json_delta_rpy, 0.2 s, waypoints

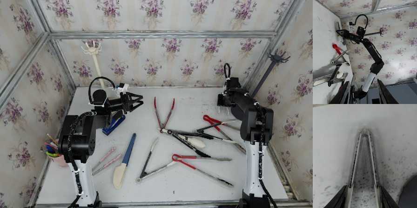R 600 -370 20, 48 -9 -87, -17 -98 1, 47. L 457 124 218, 22 -97 3, -14 0 99, 43. Camera -119 70 875, 64 -3 -77, -2 -100 2

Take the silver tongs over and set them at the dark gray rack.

{"right": {"rotation": {"roll": 0.3, "pitch": -0.2, "yaw": -0.1}, "grip": 0.68}, "left": {"position": {"x": -0.3, "y": 0.0, "z": -0.6}, "rotation": {"roll": 0.4, "pitch": -0.2, "yaw": 0.3}}}
